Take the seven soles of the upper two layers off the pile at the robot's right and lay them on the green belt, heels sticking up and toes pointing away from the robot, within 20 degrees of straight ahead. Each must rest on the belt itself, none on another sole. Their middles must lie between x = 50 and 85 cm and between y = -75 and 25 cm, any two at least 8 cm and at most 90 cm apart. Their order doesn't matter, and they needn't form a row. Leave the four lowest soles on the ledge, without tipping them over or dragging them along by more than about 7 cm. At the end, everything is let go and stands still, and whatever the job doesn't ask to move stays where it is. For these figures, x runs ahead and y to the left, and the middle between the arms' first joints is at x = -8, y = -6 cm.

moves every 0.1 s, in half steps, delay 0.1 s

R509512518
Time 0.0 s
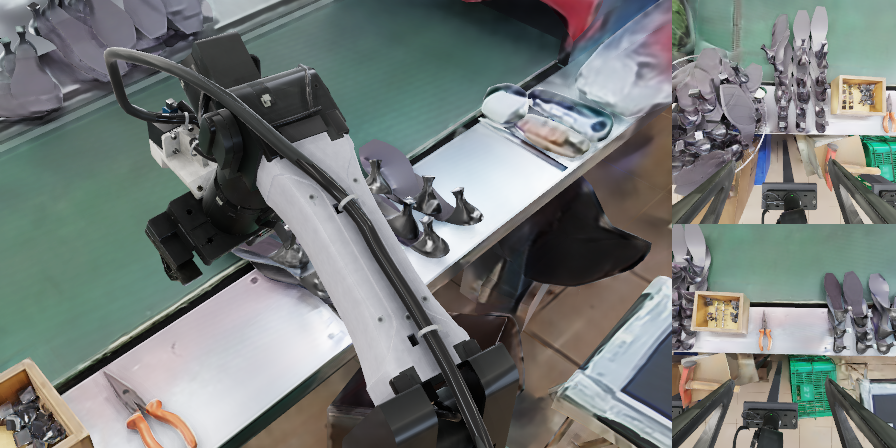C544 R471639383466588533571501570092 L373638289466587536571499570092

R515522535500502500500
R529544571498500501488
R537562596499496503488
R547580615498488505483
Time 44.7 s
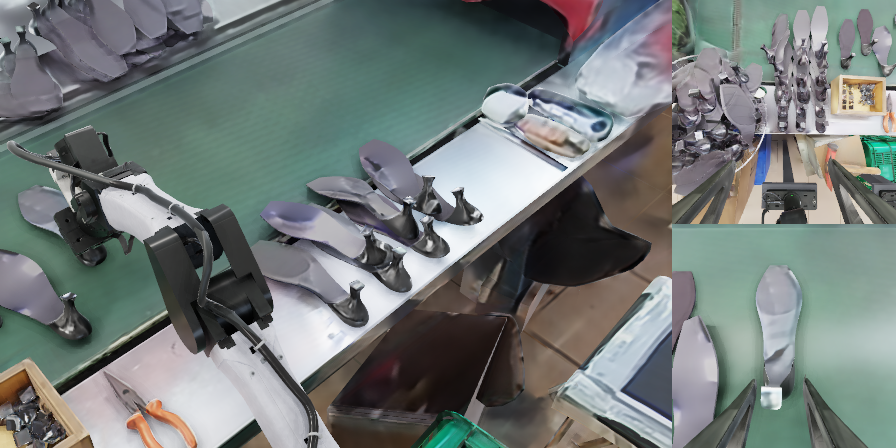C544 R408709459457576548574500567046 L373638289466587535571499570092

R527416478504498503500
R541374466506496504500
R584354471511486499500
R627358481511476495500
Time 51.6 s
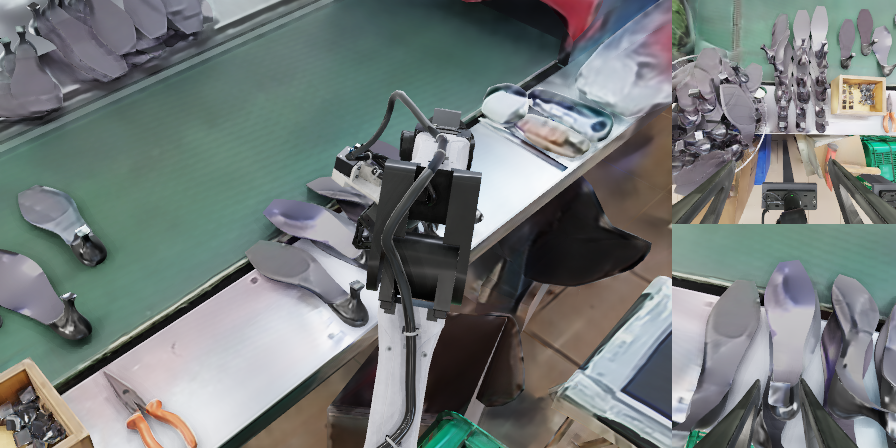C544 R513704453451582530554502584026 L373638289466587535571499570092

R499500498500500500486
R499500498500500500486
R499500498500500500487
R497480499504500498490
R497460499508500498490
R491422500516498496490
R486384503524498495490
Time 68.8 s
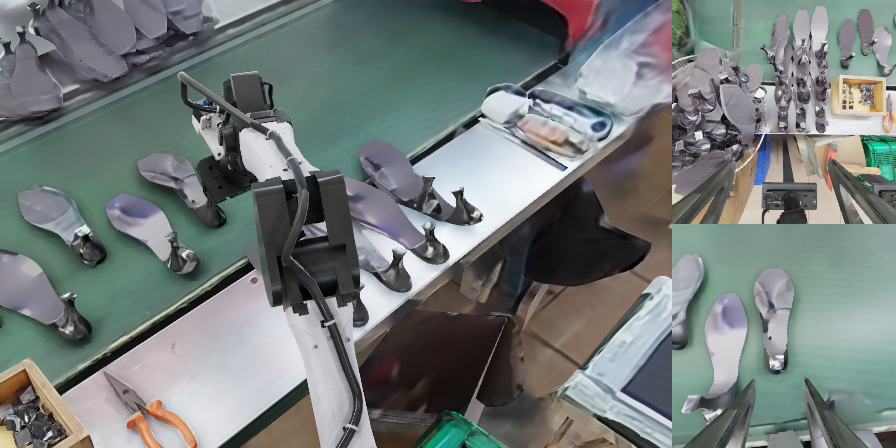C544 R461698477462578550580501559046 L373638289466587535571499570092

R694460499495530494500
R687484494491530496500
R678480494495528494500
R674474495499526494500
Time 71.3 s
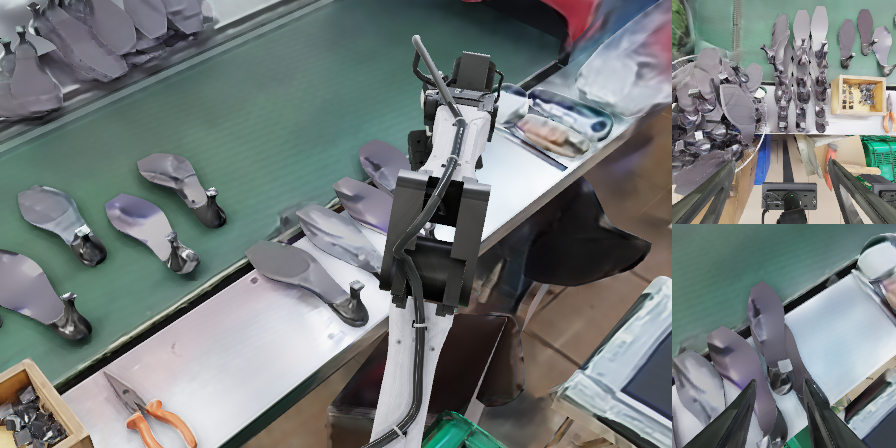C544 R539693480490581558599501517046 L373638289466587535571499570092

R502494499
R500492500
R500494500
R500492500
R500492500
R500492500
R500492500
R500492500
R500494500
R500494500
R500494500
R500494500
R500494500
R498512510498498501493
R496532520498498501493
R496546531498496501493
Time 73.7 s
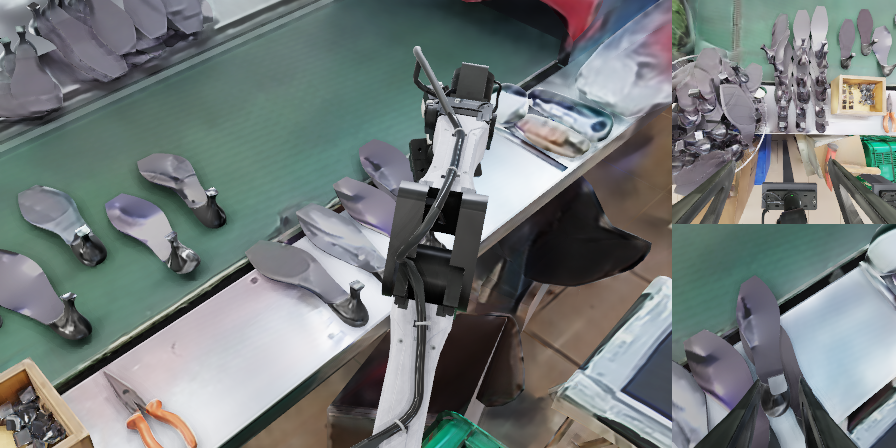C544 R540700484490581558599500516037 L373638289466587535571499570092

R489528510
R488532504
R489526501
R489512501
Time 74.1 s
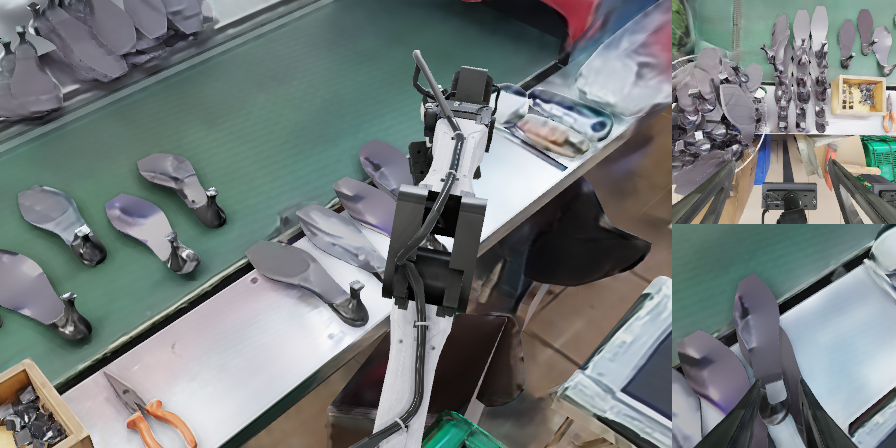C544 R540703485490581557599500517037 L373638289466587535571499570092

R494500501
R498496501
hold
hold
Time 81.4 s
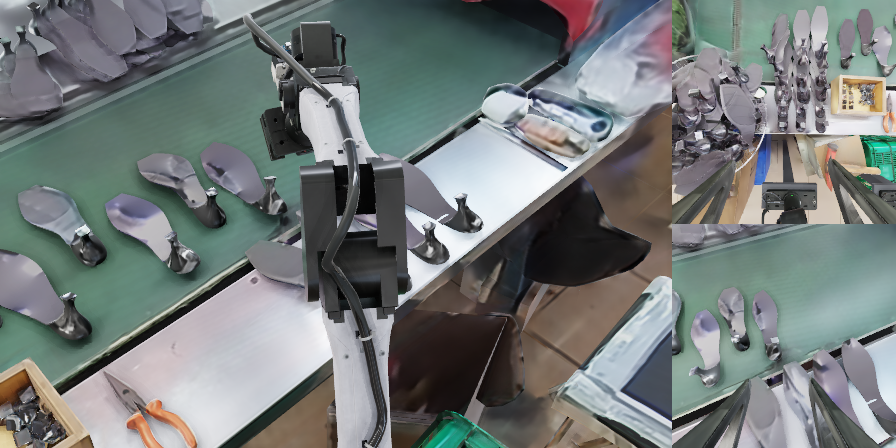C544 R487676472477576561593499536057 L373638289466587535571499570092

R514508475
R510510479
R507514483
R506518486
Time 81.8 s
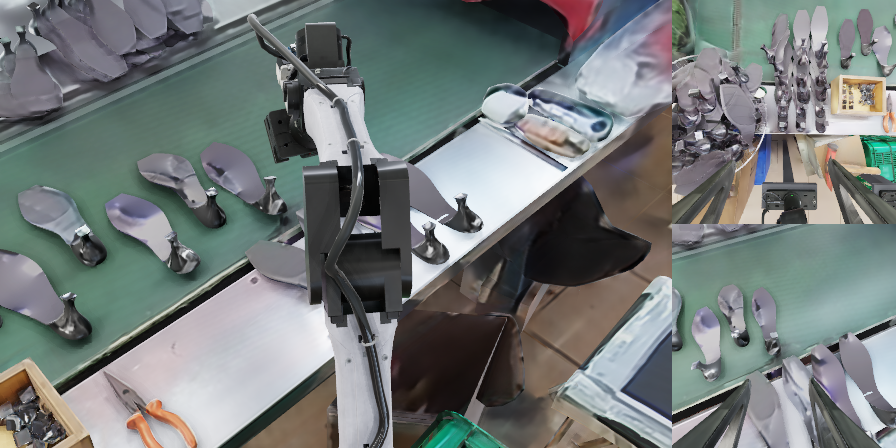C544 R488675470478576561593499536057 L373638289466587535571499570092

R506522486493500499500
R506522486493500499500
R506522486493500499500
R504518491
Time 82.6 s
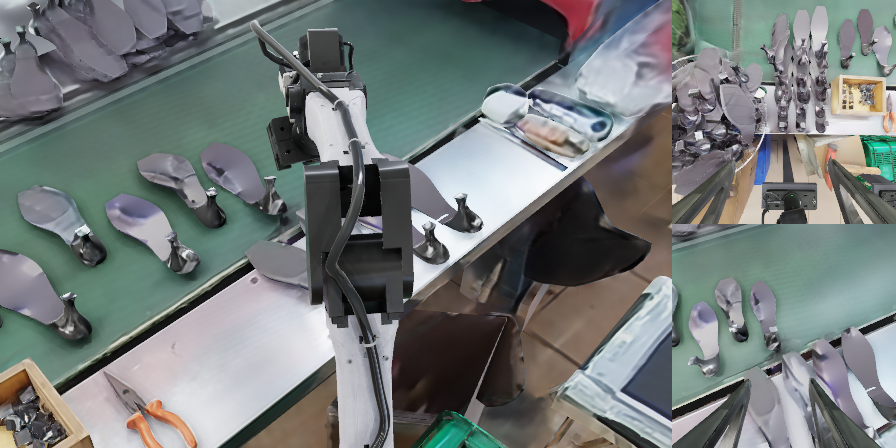C544 R489677469478578558594500535057 L373638289466587535571499570092

hold
hold
hold
hold
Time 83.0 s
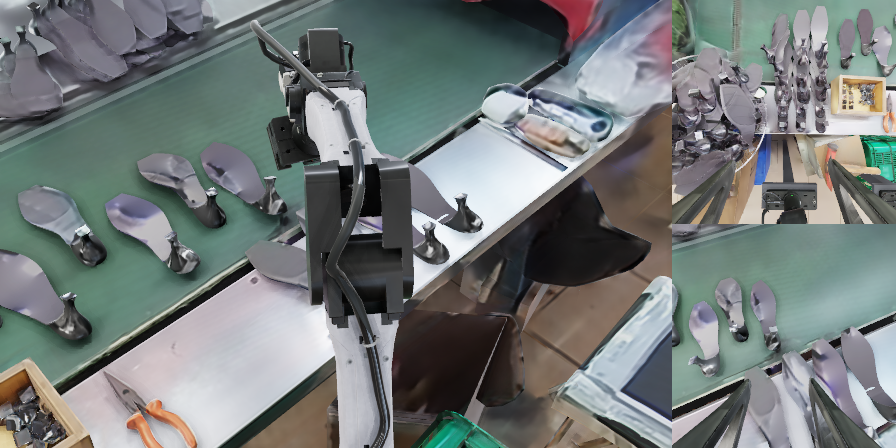C544 R489677469478578559593499535057 L373638289466587535571499570092

hold
hold
hold
hold
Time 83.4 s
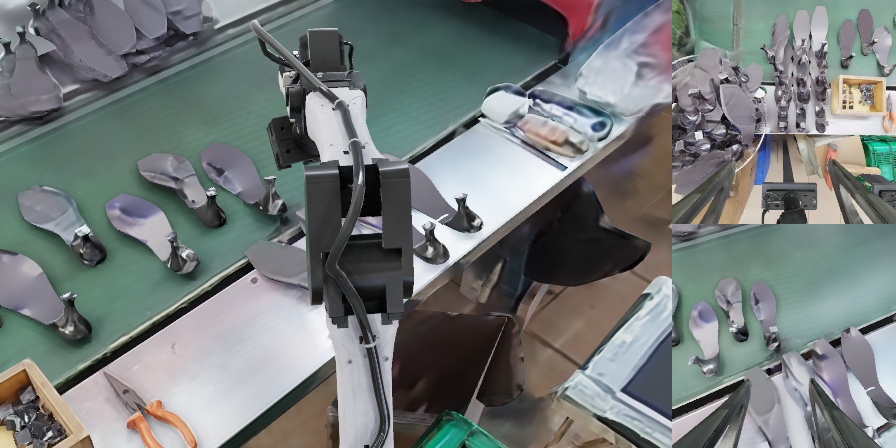C544 R489677469478578559593500535057 L373638289466587535571499570092

hold
hold
hold
hold
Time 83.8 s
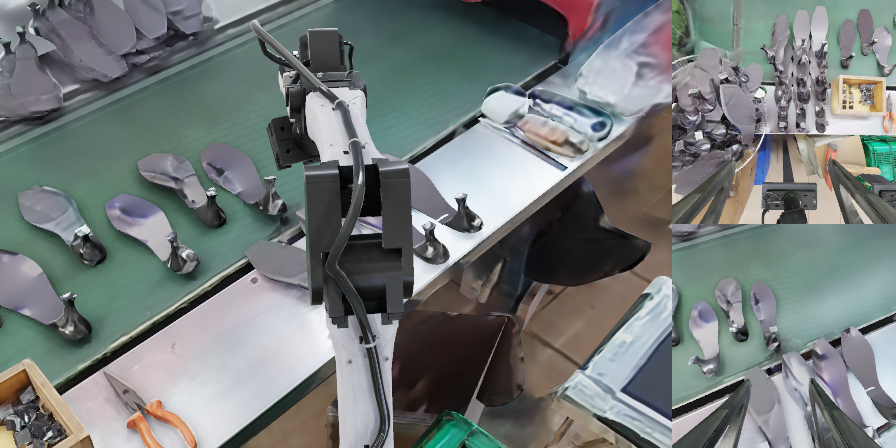C544 R489677469478578559593500535057 L373638289466587535571499570092

done
